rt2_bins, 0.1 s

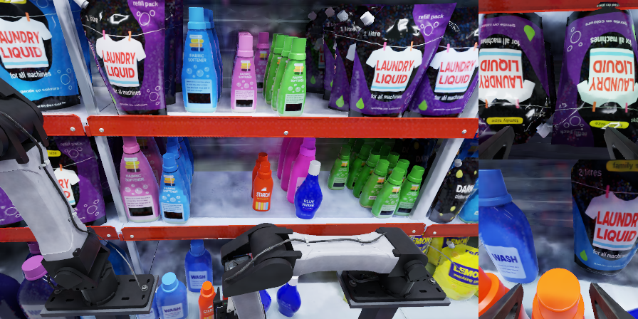R 137 41 -197, 97 15 -18, 15 -99 -2, 71. L 110 588 225, 83 -1 -56, 2 100 0, 92. Camera -326 40 519, 87 -3 -49, -3 -100 1

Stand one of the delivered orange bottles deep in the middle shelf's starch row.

0 128 128 128 127 128 128 177 128 128 128 128 128 128 0
